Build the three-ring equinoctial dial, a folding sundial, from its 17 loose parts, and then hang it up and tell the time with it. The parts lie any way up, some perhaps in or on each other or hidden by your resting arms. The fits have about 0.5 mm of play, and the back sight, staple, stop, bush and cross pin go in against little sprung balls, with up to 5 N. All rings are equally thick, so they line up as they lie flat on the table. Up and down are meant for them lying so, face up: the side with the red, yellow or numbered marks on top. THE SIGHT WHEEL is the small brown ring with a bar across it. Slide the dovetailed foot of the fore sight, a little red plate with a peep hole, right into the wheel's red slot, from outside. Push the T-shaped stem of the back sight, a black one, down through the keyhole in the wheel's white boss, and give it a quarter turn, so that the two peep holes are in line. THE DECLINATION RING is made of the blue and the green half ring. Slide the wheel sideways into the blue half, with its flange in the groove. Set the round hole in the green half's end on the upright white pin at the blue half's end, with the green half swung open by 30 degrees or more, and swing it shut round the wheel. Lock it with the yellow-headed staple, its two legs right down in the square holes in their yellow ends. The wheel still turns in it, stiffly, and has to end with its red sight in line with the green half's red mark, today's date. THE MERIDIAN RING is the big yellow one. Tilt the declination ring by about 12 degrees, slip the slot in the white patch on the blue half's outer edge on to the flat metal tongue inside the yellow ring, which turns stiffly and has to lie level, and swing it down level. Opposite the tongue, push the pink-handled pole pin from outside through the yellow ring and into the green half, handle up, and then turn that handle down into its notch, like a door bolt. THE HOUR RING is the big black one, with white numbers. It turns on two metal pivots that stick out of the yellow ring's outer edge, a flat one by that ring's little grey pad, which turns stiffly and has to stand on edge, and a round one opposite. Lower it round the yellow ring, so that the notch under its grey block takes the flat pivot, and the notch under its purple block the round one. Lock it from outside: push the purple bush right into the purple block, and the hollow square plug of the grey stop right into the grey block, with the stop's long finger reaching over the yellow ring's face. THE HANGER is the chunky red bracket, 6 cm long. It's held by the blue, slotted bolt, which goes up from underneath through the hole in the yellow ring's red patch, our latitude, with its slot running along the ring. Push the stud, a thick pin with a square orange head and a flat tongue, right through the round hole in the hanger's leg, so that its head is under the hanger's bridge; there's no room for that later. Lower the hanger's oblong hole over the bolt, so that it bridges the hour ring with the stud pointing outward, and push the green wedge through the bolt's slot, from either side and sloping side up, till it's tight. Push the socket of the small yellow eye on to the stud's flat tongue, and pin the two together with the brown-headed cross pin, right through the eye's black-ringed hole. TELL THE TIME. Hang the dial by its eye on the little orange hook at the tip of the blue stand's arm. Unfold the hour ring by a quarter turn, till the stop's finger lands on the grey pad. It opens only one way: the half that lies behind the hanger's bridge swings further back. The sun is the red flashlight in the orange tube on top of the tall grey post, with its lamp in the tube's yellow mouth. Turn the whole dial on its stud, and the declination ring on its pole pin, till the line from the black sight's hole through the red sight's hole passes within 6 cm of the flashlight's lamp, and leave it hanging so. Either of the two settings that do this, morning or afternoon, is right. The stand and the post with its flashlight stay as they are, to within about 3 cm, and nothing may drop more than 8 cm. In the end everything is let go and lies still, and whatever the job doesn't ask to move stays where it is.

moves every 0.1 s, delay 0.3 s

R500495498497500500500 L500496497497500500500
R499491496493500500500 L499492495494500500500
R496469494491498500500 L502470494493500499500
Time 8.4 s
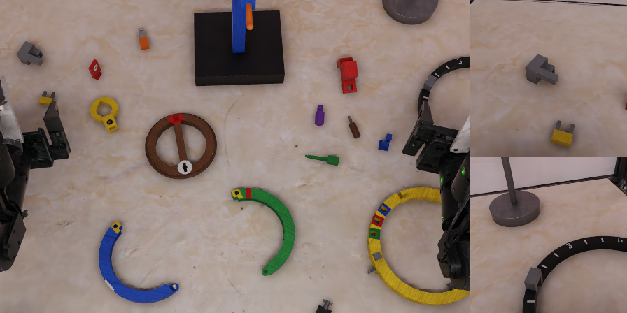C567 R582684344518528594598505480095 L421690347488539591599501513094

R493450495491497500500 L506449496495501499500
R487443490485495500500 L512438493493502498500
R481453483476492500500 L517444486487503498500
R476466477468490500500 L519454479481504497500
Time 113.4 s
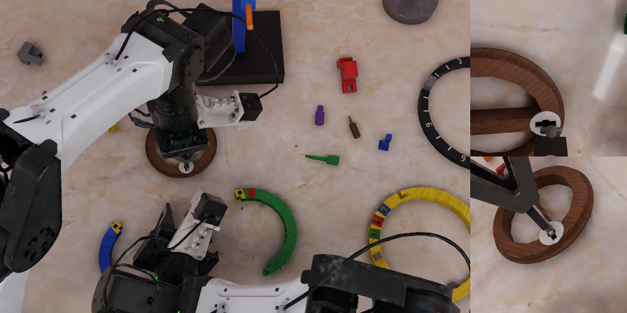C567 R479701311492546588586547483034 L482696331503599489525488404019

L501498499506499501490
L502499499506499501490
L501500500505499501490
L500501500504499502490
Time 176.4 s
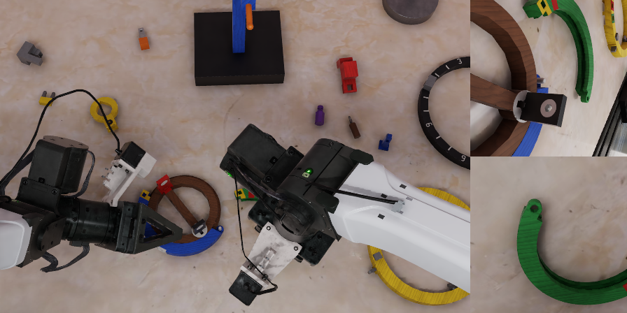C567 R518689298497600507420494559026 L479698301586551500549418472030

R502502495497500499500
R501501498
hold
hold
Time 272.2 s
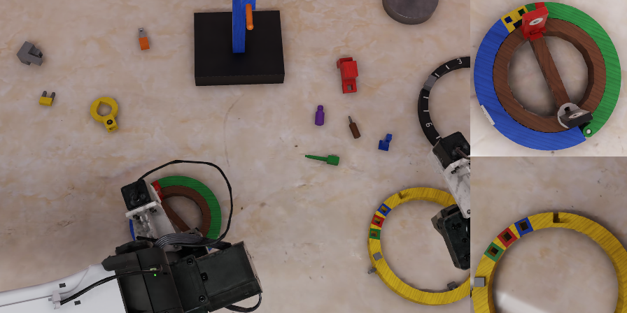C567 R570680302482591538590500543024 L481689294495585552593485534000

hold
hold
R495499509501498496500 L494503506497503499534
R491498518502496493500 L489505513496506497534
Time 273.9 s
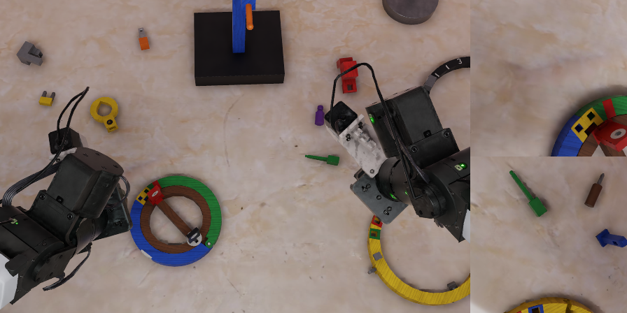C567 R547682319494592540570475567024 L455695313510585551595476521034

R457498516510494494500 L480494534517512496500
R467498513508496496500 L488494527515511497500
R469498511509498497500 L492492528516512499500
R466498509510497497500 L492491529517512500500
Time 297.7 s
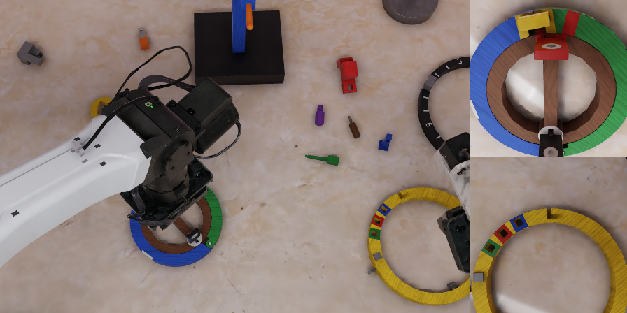C567 R571678301485591539591498540024 L480690308499600499573501568027

R496500501502498502500
R496500500502498502500
R496501500502498502500
R497501500502498502500
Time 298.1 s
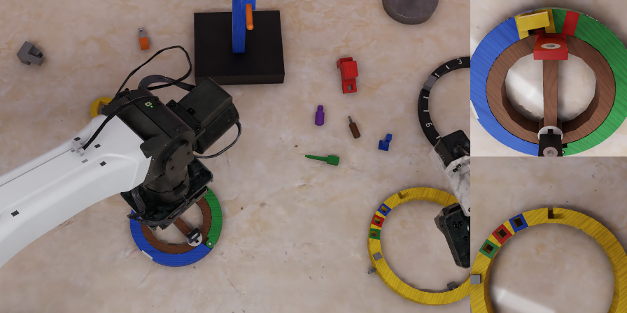C567 R571680302484592536591499542024 L480690308499600499573501568027

R497500499
R497499500
hold
hold
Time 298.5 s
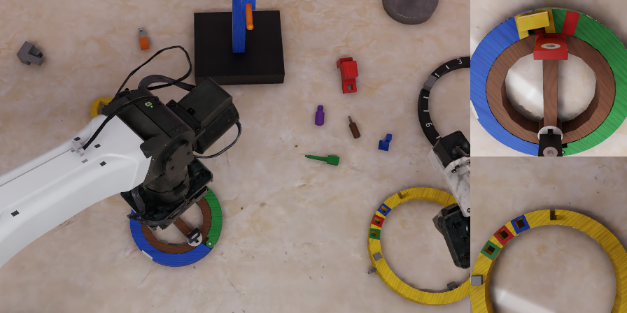C567 R570681302483592537591500542024 L480690308499600499573501568027

hold
hold
hold
L501509501501500499500
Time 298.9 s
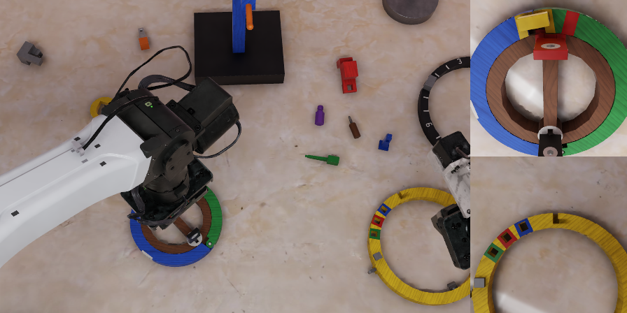C567 R569680302482591538590500543024 L480690308499600500573501568027

L503517502
L502527502
L500534500
L499536499
L500533500
L501523501
L501520501
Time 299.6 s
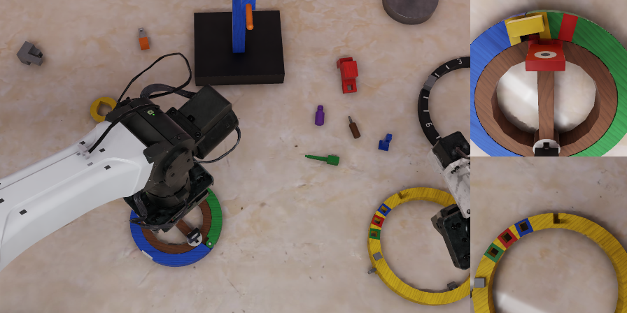C567 R569680302482591538590500544024 L480695308500600500573500568027

L500519500
L498521498
L498521497
L498517497
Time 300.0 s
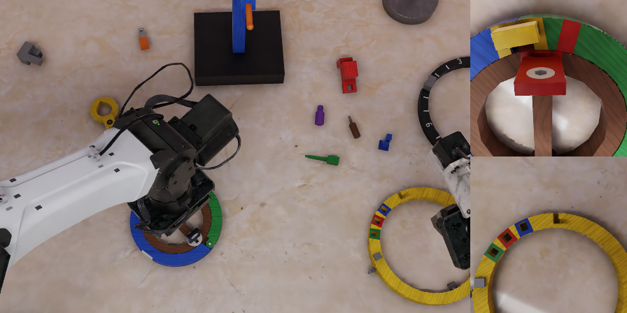C567 R569680302482591538590500544024 L481700309501600501573498568027

L498517498
L497517497
L497517496
L496517495
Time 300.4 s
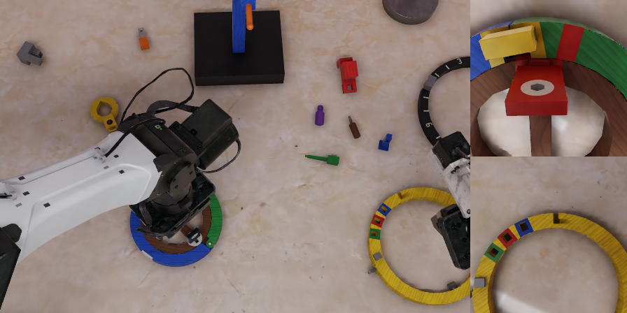C567 R569680302482591538590500544024 L481703309501600502573498568027

L497517496
L496516496
L496514496498500502500
L496512496498500502500
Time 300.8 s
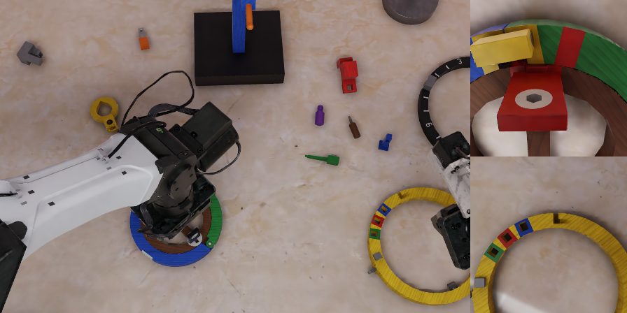C567 R569680302482591538590500544024 L481705309501600502573498568027

L497511496
L497510496
L497510496
L496508496
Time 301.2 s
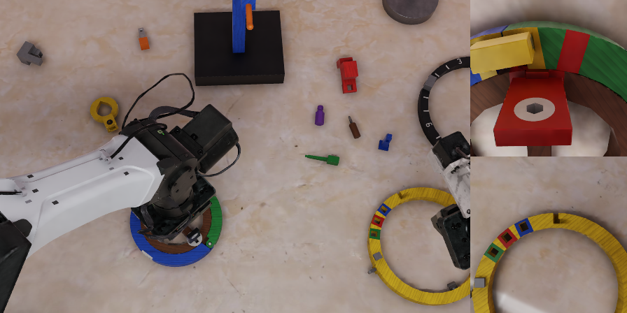C567 R569680302482591538590500544024 L481706309501600502573498568027

L497506497
L499502499
hold
hold
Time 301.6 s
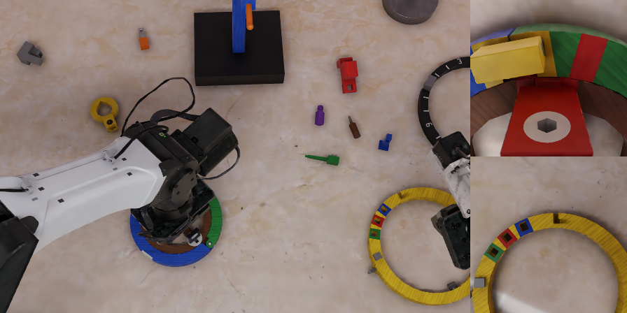C567 R569680302482591538590500544024 L480709308500600500573500568027

hold
R498503494496499497507 L500500500500500500473
R496507489493497495507 L500500500500500500473
R491512481488493492500 L500500500500500500490
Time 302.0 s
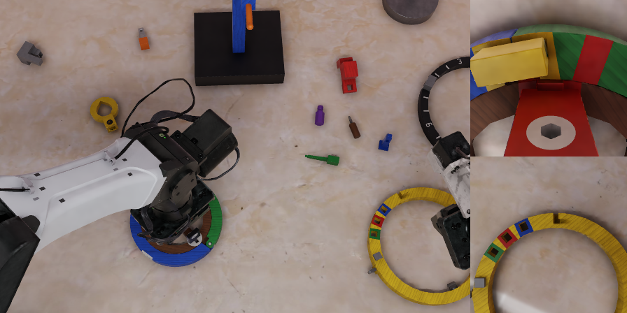C567 R569680302482591538590500544024 L480709308500600500573500568027

R488515476484491490500 L500500500500500500489
R487516473482489488500 L500500500500500500489
R487515473482490487500
R488513475484490487500 L499495499499500501490
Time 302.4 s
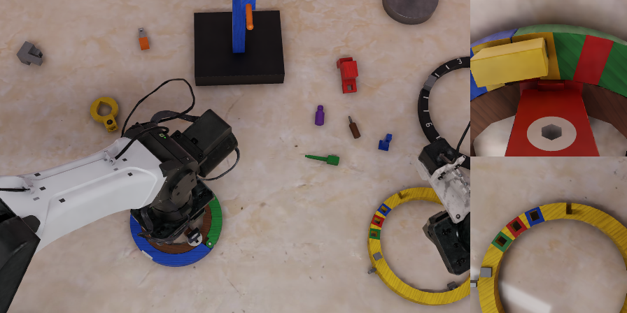C567 R567683299484594530587499550030 L480709308500600500573500568012

R488511476485490487500 L497490498
R492507481488493489500 L498480499499501501490
R494503486491495491500 L498470501500502500490
R499499493495499494500 L494465501502507498490
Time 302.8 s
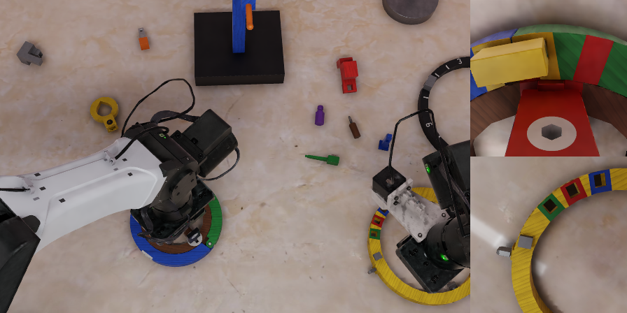C567 R560690291492599510577500563030 L480709308500600500573500568012

R501496497498501497500 L490463501504511495490
R502495499 L481463499505517493490
R501495499 L472467497505521493490
R501495499 L467472493505524494490
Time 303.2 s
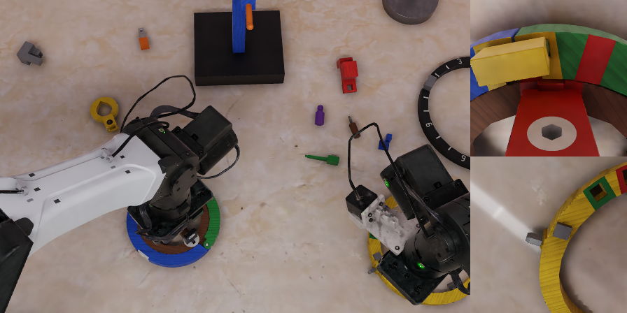C567 R557692287498600500572501569030 L479706307498600498574503567012

R501495499 L468473492506526493490
R501496499 L471472493508528493490
R501497499 L472472494509528494490
L473473495510529495490
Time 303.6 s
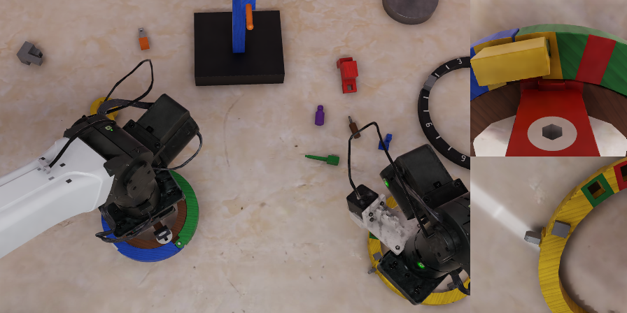C567 R558692287499600500573501568030 L470697307504600503585495553012

L473474494511529496490
L473475494512529497490
L474475494513529497490
L475475495514528499490
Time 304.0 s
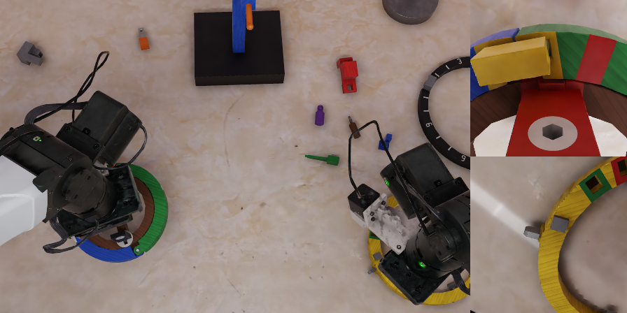C567 R558691286500600499574501568030 L459690305510599509594488531012

L475475496514528500490
L476475496515528501490
L476476496515528502490
L477477495515528503490
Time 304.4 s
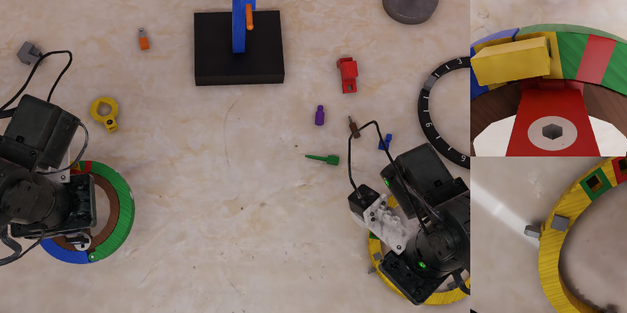C567 R558691286500600499574501568030 L448684303513598517599485508012

L481478496514526504490
L487482498512522503490
L491484499511519502490
L493484501511516501490
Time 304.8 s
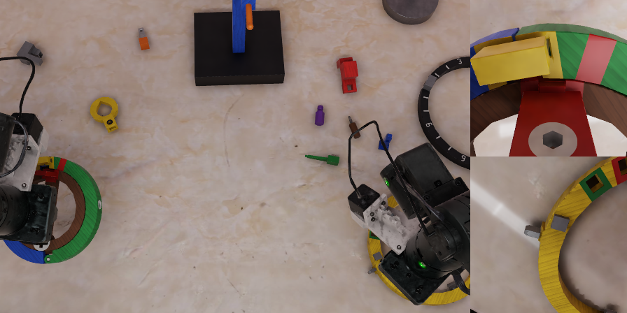C567 R558691286500600499574501568030 L438678302515596525598489485012

L494483502511514501490
L496484503511512500490
L497484504510510500490
L498484505510509499490
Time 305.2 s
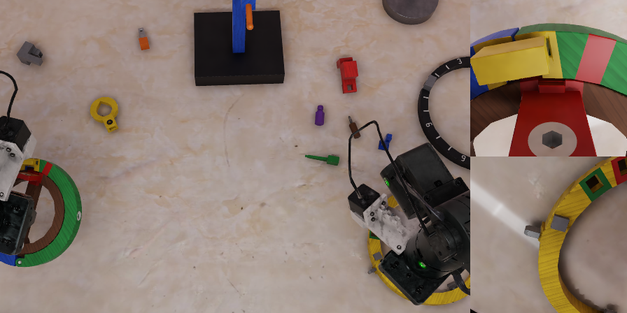C567 R558691286500600499574501568030 L433676301514595529596494471012

L498484505510508499490
L498483506511507499490
L500483506510506499490
L503485507509505498490
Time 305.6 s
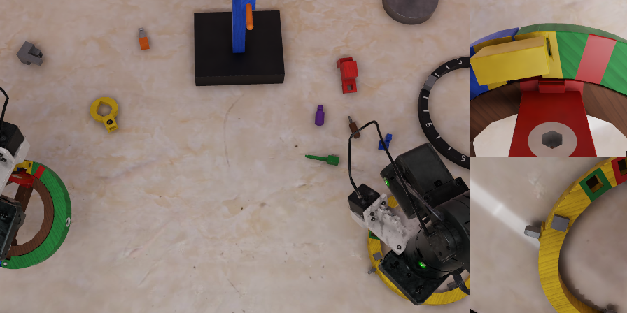C567 R558691286500600499574501568030 L430675300514594530594497465012

L504486507508504498490
L505486508508503497490
L504486508508503497490
L504486508508503497490
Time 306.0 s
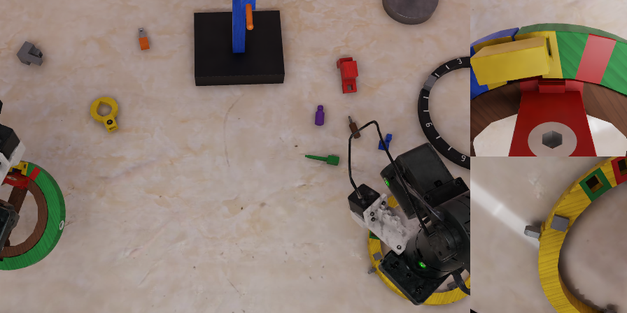C567 R558691286500600499574501568030 L429674299514594532592499461012

L504486508508502498490
L503488508507501499490
L502491507505501499490
L501496505503501500490
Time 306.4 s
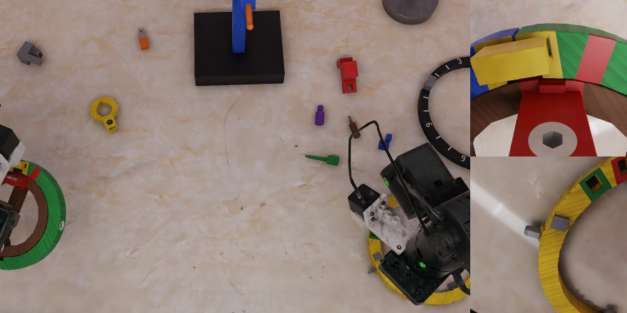C567 R558691286500600499574501568030 L429674299516593532592498460012

L500498503
hold
hold
hold
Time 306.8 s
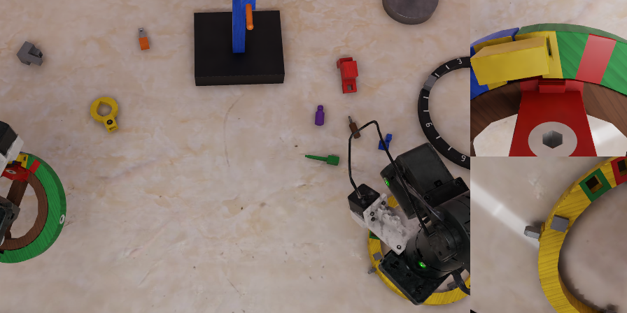C567 R558691287500600499574501568030 L430671301518591537591499459012

hold
R500509502
R499517504501500500500
R500526503
R503534498
R503533497
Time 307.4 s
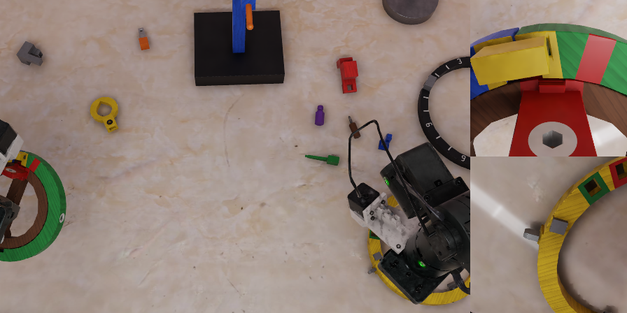C567 R558691287499600500574500568030 L430671301518591538591500458012

R502529499499499499500
R501520500
R502517500
R503516498
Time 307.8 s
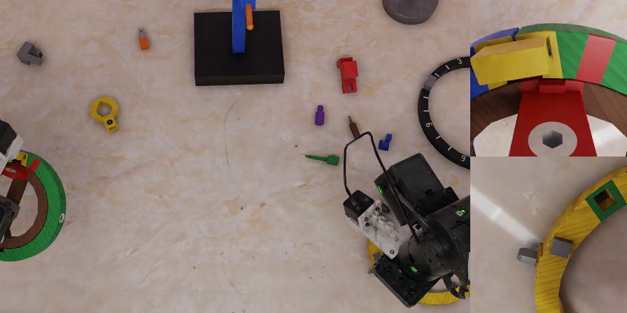C567 R558699287499600501574500568030 L430671301518591538591500458012

R504517496
R504517495497499498500
R504514495497499498500
R504514495
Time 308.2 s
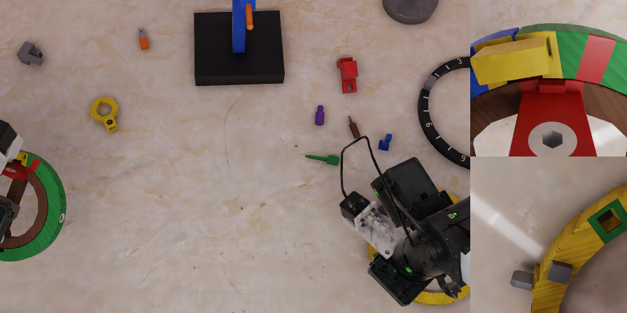C567 R557703288498600502573500568030 L430671301518591538591500458012

R504514494
R505516493497500498500
R505516492497500498500
R505513493497500498500
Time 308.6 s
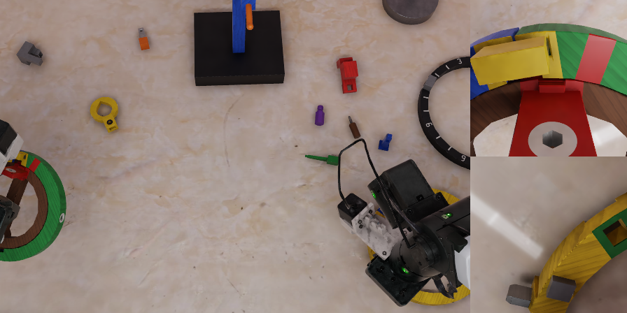C567 R557705289499600502573500568030 L430671301518591538591500458012

R505510493497500498500
R505508494
R505507493497500498500
R505507492497500498500
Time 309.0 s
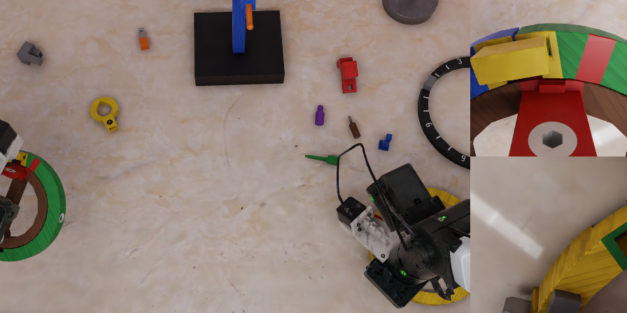C567 R557708288499600502573500568030 L430671301517591538591500458012

R505506493497500498500
R503504496
R502502498
hold
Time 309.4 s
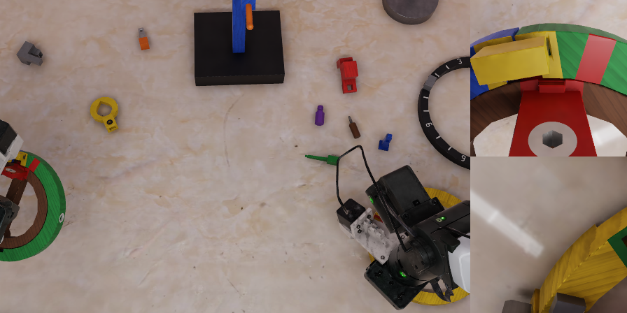C567 R558709287500600500573500568030 L430671301517591538591500458012

hold
hold
hold
R500499500500500501478
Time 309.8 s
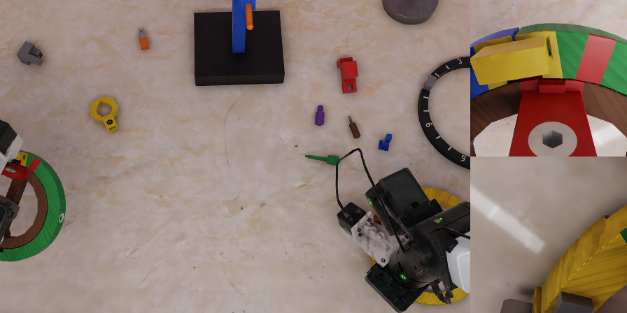C567 R558710287501600499573500568030 L430671301517591538591500458012

R500499500501500501478
R500499500500500500488
R499499500501500500492
R499499500500500500492
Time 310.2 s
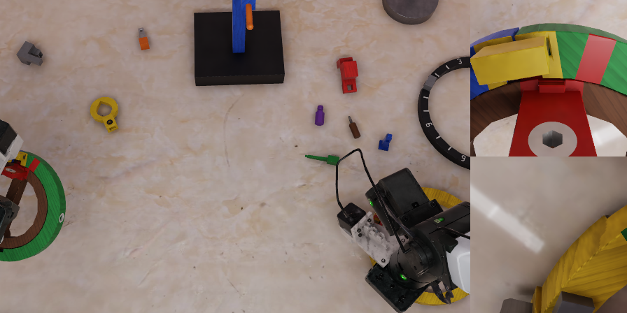C567 R558710287501600499573500568018 L430671301517591538591500458012

R499499500500500501492
R501494499499500500490
R502488497
R500479499500501499490
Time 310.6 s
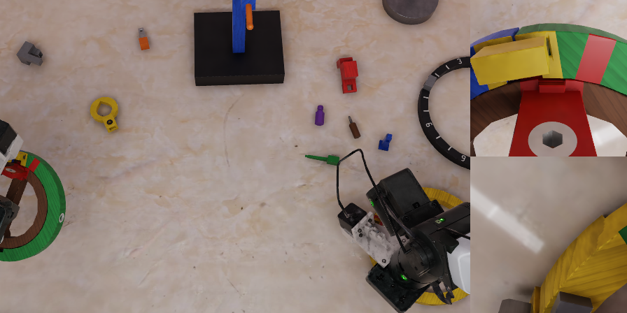C567 R558710286501600499573500568017 L430671301517591538591500458012

R497470504501503500490
R490473509501508500490
R486481510500514500490
R481491510499519500490
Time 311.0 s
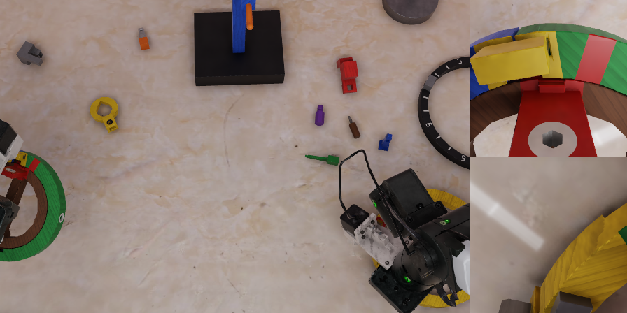C567 R559707286501600499573500568017 L430671301517591538591500458012

R478496512498524500490
R474497515499527500490
R471497519500529501490
R469497521501530501490
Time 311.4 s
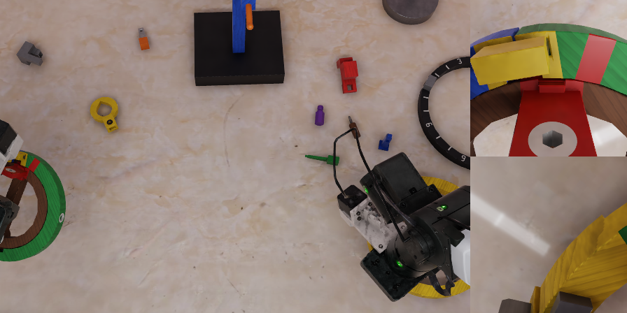C567 R555702289500600500580500560017 L430671301517591538591500458012

R468497522502530501490
R468497522502530501490
R468497521501530501490
R469498521501530501490
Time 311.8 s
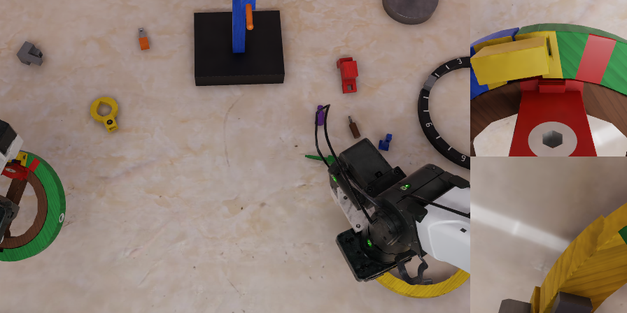C567 R547702294501600498592500539017 L430671301517591538591500458012

R469499520501530501490
R469499518501530501490
R469499518500530501490
R469499518500530500490
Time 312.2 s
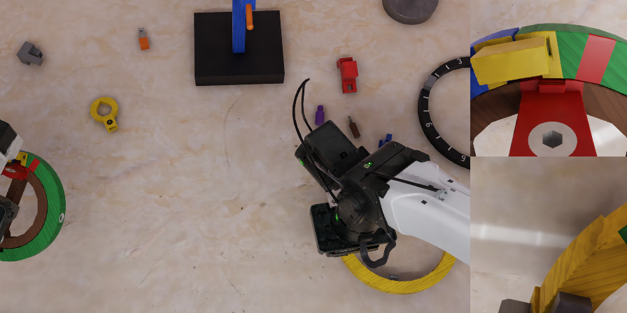C567 R538701300501600499599500513017 L430671301517591538591500458012

R470500518500530500490
R472500516499530499490
R474500514498530499490
R474500514498529499490
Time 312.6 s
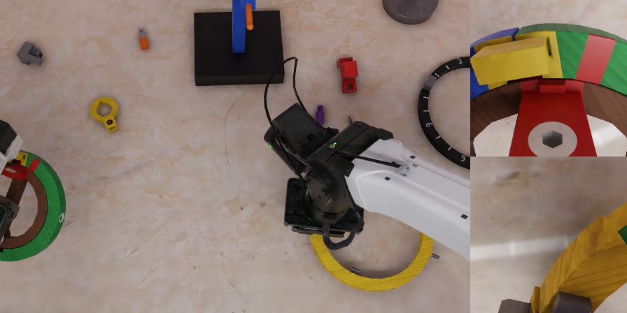C567 R529701307499600500599501486017 L430671301517591538591500458012

R474501513498529498490
R474502512497528498490
R474502512498527499490
R484502507498520498490
